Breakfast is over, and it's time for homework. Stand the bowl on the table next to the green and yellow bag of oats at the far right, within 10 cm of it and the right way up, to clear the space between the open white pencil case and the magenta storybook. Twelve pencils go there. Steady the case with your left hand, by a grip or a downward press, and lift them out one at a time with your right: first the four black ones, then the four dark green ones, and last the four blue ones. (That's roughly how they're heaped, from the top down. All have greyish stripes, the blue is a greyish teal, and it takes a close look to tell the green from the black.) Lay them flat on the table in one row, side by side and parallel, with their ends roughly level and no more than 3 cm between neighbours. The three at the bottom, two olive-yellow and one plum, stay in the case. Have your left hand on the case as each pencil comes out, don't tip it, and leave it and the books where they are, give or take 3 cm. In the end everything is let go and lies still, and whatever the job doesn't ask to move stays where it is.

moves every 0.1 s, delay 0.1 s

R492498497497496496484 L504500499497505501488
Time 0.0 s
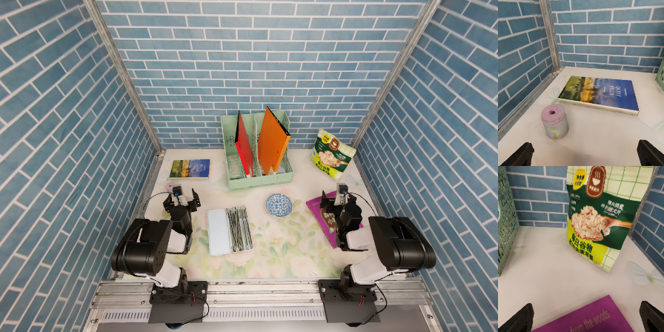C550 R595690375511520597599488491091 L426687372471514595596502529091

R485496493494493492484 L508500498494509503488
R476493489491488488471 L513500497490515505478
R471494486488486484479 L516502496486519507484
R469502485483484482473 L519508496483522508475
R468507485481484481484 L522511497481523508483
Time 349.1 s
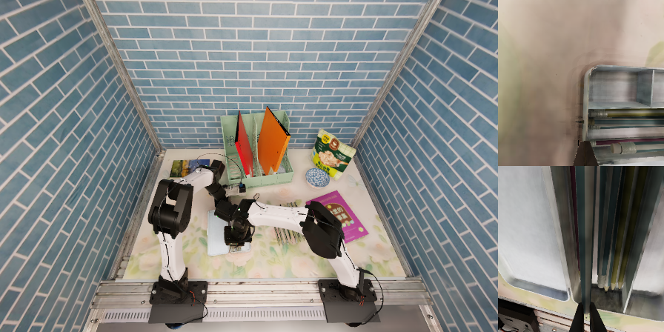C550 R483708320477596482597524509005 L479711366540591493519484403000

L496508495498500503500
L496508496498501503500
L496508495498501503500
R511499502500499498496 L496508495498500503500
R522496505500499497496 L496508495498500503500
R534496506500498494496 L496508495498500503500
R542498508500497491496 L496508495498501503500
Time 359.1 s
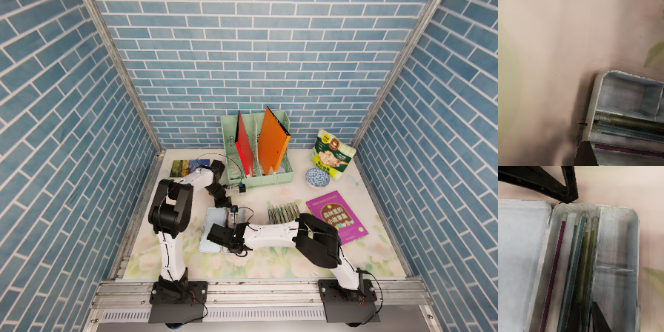C550 R484711341491577563600505508010 L479711366540591492519484403000

R501491503 L496508496499500503500
R502493501 L496508496499500503500
R504495499 L496508496499500503500
R504496498 L496508496
R504497498 L496508496
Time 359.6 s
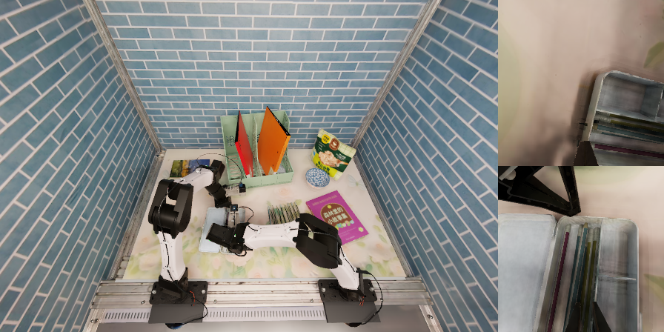C550 R483709342490575565600507507010 L479711366540591492519484403000

R504500498 L496508496
R504502498 L496508496
R503503498 L496508496
R501503499 L496508496
R500502499 L496508496
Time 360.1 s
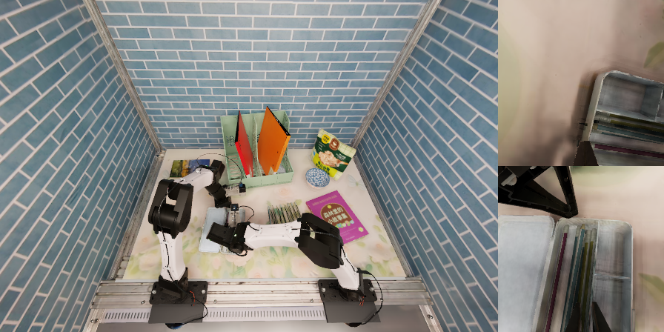C550 R484708342491576564600506507010 L479711366540591492519484403000

L496508496
R499502499 L496508496
L496508496
L496508496
L496508496
R500505499499500499500 L496508496
R501510499499500498500 L496507496
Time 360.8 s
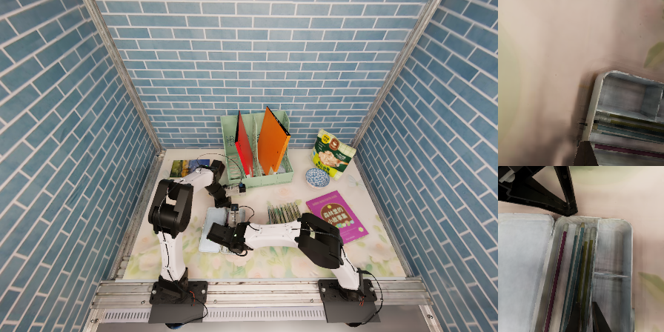C550 R484709342491576564600506507010 L479711366540591492519484403000

R501513500 L496508496
R501516500499500497500 L496508496
R501517500499500497500 L496508496
R501518500499500497500 L496508496
R502518500499500497500 L496508496
R503517500499500497500 L496507496
R506516500 L496508496
R508515501 L496508496
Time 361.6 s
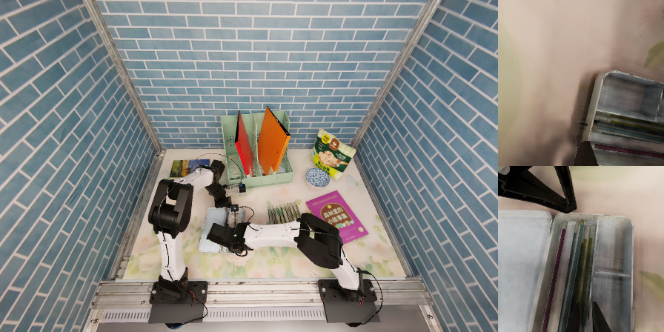C550 R485710341492577563600505507010 L479711366540591492519484403000

R510513503 L496508496
R510509505 L496508496
R511507504 L496507496
R512504505 L496508496
R515504506500500496500 L496508496
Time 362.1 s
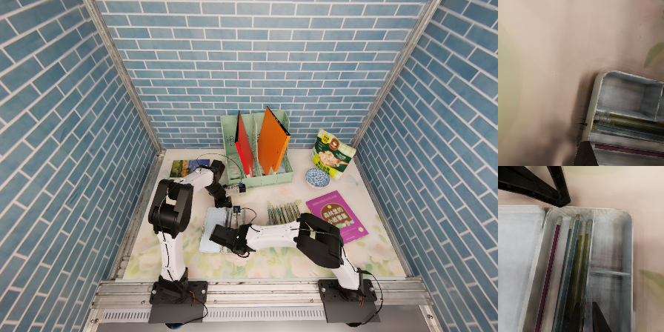C550 R486712341490577563599507507010 L479711366540591492519484403000

R514504505500500496500 L496508496
R515504506500500495500 L496508496498500503500
R515503506500500495500 L495508496498500503500
R515503505500500496500 L495508496498500503500
R514504505500500496500 L495508496498500503500
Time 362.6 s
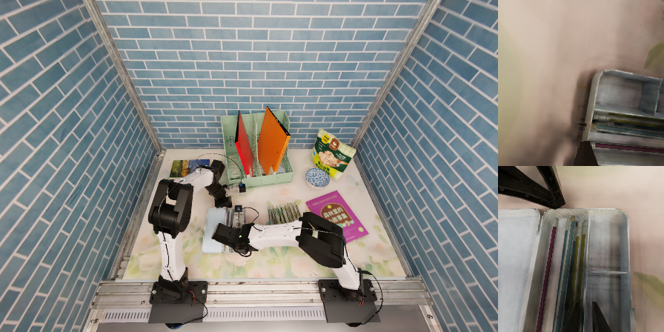C550 R488712342490577563599507508010 L479711367541591492518484403000

R512504504500500496500 L496508495498501503500
R510503503500500495500 L496508495498501503500
R510504503500500495500 L496508495498500503500
R510504503500500495500 L495508495498500503500
R509503503500500496500 L495508495498500503500
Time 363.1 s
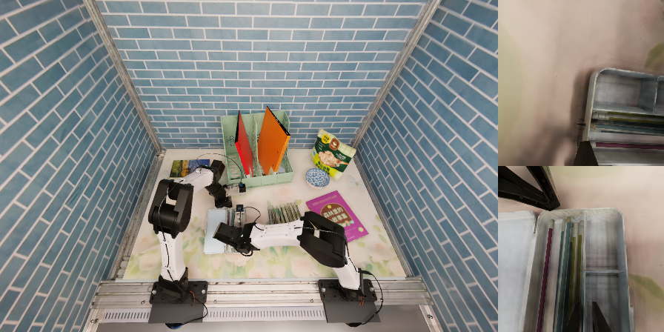C550 R488712343490577563599507508010 L480711367541591492518484403000

R509503503500500496500 L496508495498500503500
R508503502500501496500 L496508495498501503500
R507503502500501497500 L496508495498500503500
R504502500 L495508495498500504500
R502501500 L495508494498500504500
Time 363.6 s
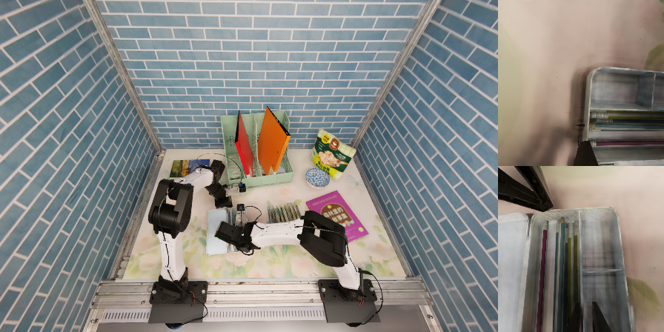C550 R490713343491577563600505508010 L480711367541591493518484403000

R502501500 L495508495498500504500
R502501500 L494508495498500504500
R502501500 L494508495498500504500
R502501500 L494508495498500504500
L494508495498500504500
L494508495498500504500
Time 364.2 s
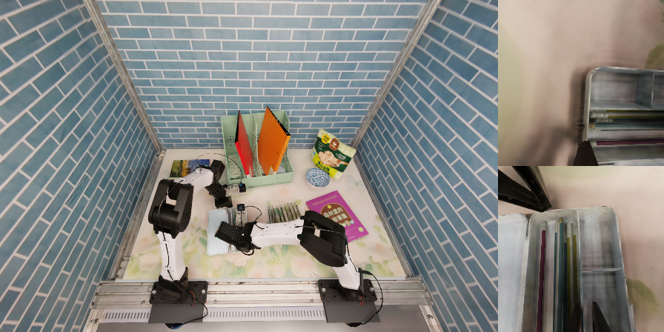C550 R491713344492577563600504507010 L480711367541591493518484403000

L494508495498500504500
L495508495498500504500
L494508495498500504500
R499497499500500501500 L494508495498501504500
R498492500500500502500 L494508495498500504500
R497487500501500503500 L495508494498500504500
R496483501501500505500 L495508494498500504500
R495479501502500506500 L494508495498500504500
R493477501502500507500 L494508495498500504500
R492478502502500507500 L494508495498500504500
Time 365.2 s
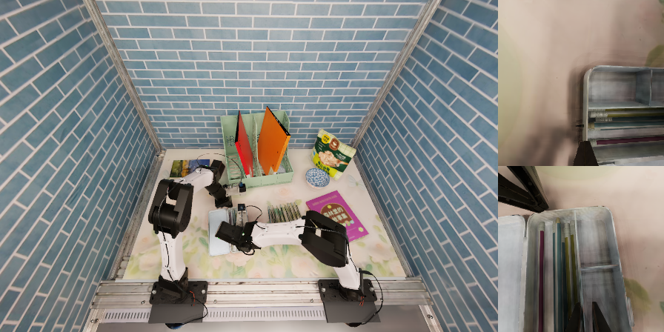C550 R492711343493577563600503507010 L480711367542591493518484403000

R491481502502499507500 L494508495498500504500
R485484500501499507500 L494508495498500504500
R479485499501499507500 L494508495498500504500
R474487497501499506500 L494508494498500504500
R470489497501499507500 L494508494498500504500
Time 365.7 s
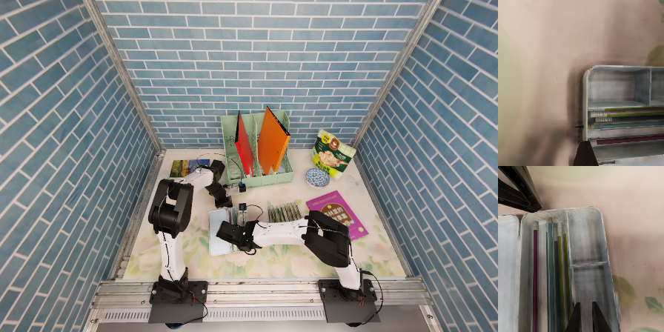C550 R492708343495577563600501507010 L480711367542591492518484403000

R471495496501499506500 L494508494498501504500
R476504495500499504500 L494508495498501504500
R479506496500499504500 L494508495498500504500
R478504497500499506500 L494508494498500504500
R478500498501499507500 L494508494498500504500
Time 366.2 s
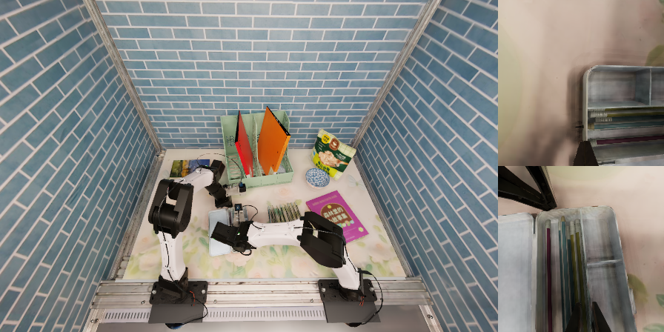C550 R490711342497578562600498507010 L480711367542591492518484403000

R478499499501499508500 L494508494498500504500
R478500499501499508500 L494508494498500504500
R478499499501499508500 L494508494498500504500
R478499500501499508500 L494508494498500504500
R478499499501499508500 L494508494498500504500
R477497499501499509500 L494508494498500504500
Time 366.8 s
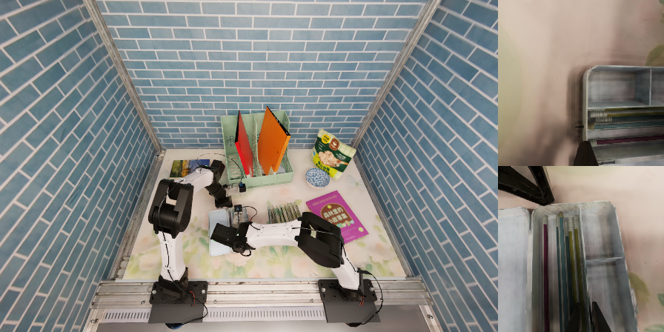C550 R490712342498578563600496507010 L480711367542591492518484403000

R477496500501499509500 L494508494498500504500
R478496500501499509500 L494508494498501504500
R480496500500499509500 L494508494498501504500
R483496500500499508500 L494508495498500504500
R487496501500500507500 L494508495498500504500
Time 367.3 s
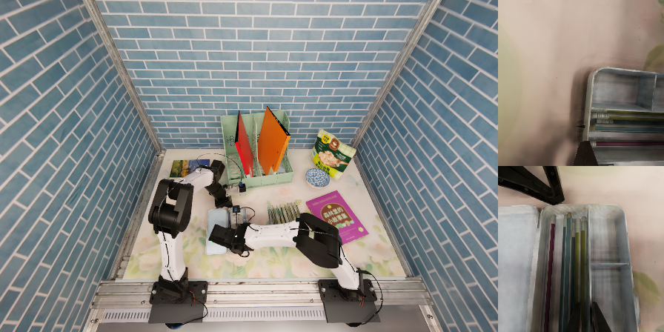C550 R487712341495577563600500508010 L480711367542591492518483403000

R491497502500500505500 L494508495498500504500
R496498501 L494508495498500504500
L494507495498500504500
L495507495499500504500
R502500501 L495507495498500504500
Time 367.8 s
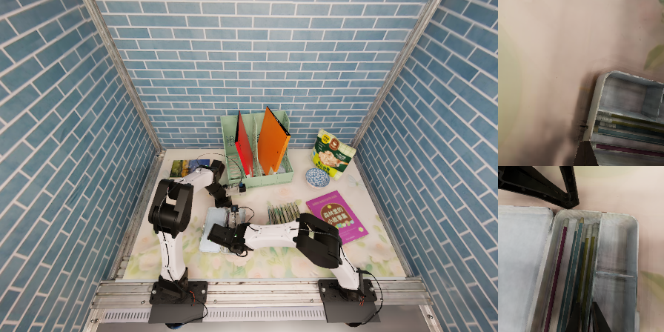C550 R484711341491577563600505508010 L480711367542591492518483403000

R503500501 L494507495498500504500
R503500501 L494507495498500504500
R502500500 L494507495498500504500
R502500500 L494507495498500504500
R502500500 L494507495498500504500
R502500500 L494507495498500504500
L494507495498500504500
R503503499500500498500 L494507495498500504500
R504506499 L494507495498500504500
R504508499499500497500 L494507495498500504500
R504510499499500496500 L494507495498500504500
R506509499499500496500 L494507495498500504500
R507509499499500497500 L494507495498500504500
R511508500499500497500 L494507495498500504500
R514508500499500497500 L494507495498500504500
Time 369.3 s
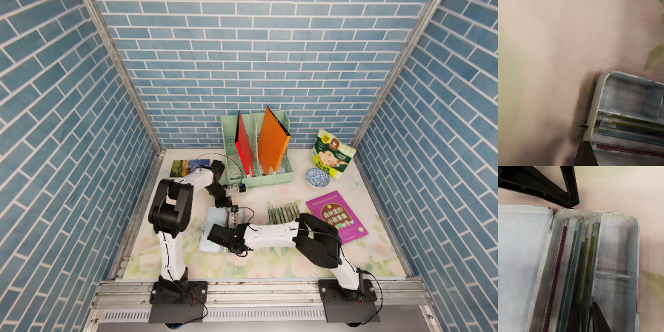C550 R484711341491577563600505508010 L480711367542591492518483403000

R518508501499500497500 L494507495498500504500
R521505502499500497500 L494507495498500504500
R520501502499499497500 L494507495498500504500
R522499502499499495500 L494507495498500504500
R524500503499500494500 L494507495498500504500
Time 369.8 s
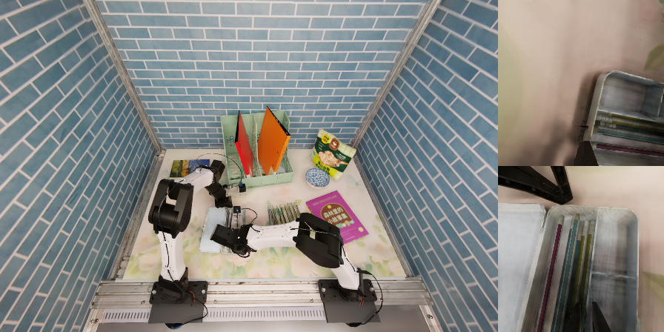C550 R486713342488577563599508508010 L480711367542591492518483403000

R523500503499500493500 L494507495498500504500
R525501503499500493500 L494507495498500504500
R526501503499500493500 L494507494498500504500
R526501503499500492500 L494507494498500504500
R524501502499500492500 L494507494498500504500
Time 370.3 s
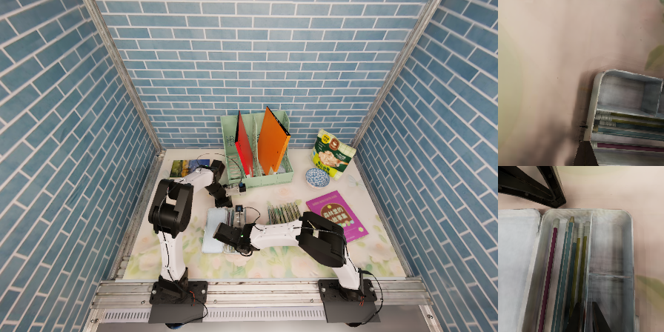C550 R488713343488577563599509508010 L480711367542591493518484403000

R522502501499500492500 L494507494498500504500
R521502500499500492500 L494507494498500504500
R521502500499500492500 L494507494498500504500
R521502500499500492500 L494507494498500504500
R521502500499500492500 L494507494498500504500
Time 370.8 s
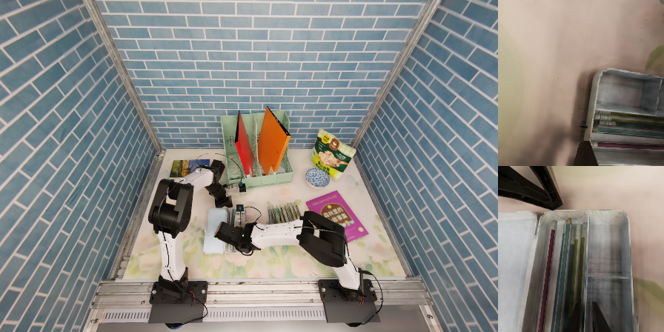C550 R489713344488577563599508509010 L480711367542591493518484403000

R518501500499500493500 L494507494498500504500
R514501499499500494500 L493507493498500504500
R509501498500500496500 L493507493498500504500
R507501498500500497500 L493507493498500504500
R506502498 L493507493498500504500
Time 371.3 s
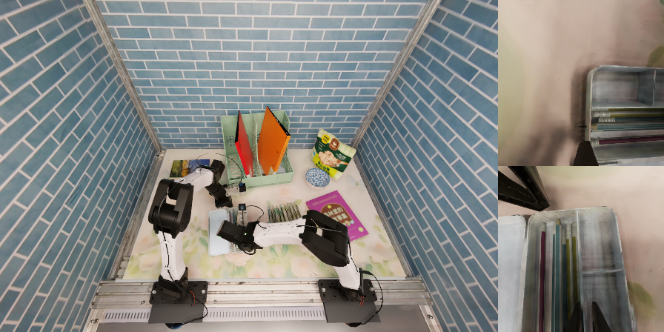C550 R492713344490577563599505509010 L480711367542590493518484403000

R504502498 L493507493498500505500
R503502499 L493507493498500505500
R503502499 L493507493498500505500
R502502499 L493507493498500505500
R502502499 L493507493498500504500
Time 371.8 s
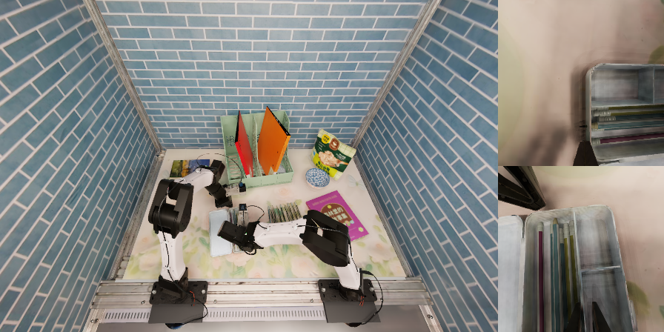C550 R495714343494578562600501509010 L478714366538592492519483403000

R494498501 L500496498
R489496502501500505500 L505487503502500497500
R489496502501500505500 L505486503502500497500
R489496502501500505500 L505487503502500497500
R489496502501500505500 L506482504503501496500
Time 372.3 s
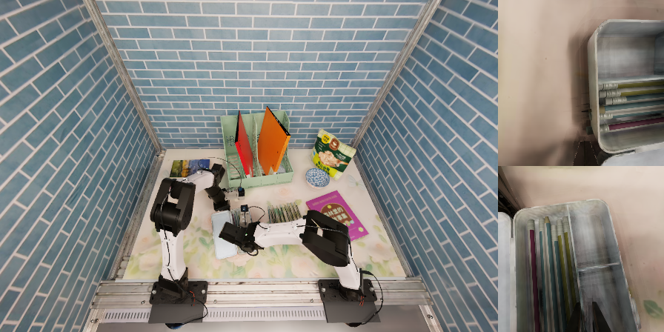C550 R496714343496578562600498508010 L476717364535593489520481404000

R490496502501500504500 L506477506505501496500
R492497502500500504500 L506473508507500496500
R494498502 L506473509509500496500
R495498501 L506475509508500496500
R496499500 L506478508508501496500
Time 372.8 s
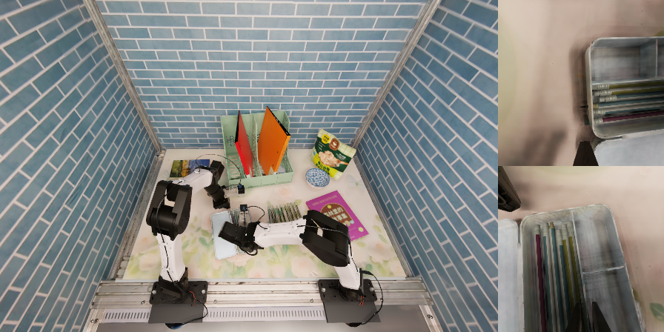C550 R494714344494577563600501508010 L477709366537593495519487403000

R497500499 L505483507506501496500
R498500499 L505485506505501497500
L505489506504501497500
L505491506504501497500
L505492506504501497500
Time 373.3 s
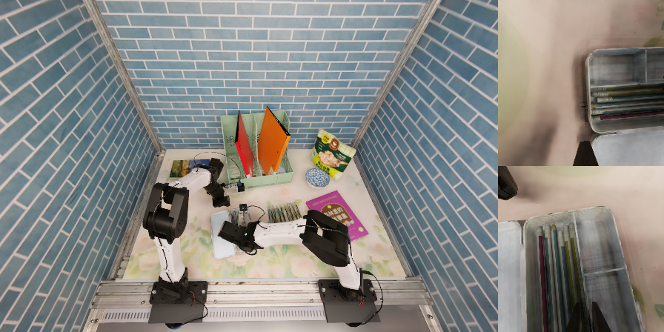C550 R493713344493578563600502509010 L477706366538593497519489403000

L505492507504501497500
L505492507504501497500
L505492507504501497500
L504492506504500498500
L503494506504500498500
L502497505503500499500
L502500503
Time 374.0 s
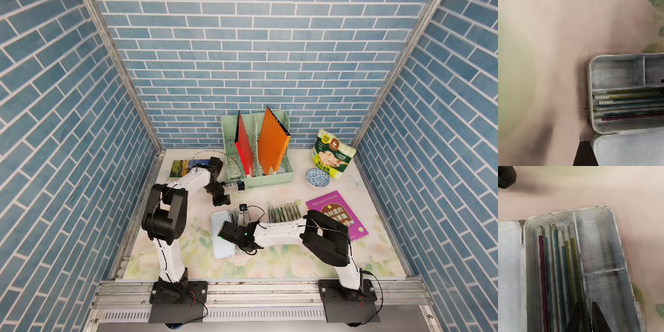C550 R493713344493578563600503509010 L478704367540592500519491402000

L501502501
hold
hold
L499502499
L499502499
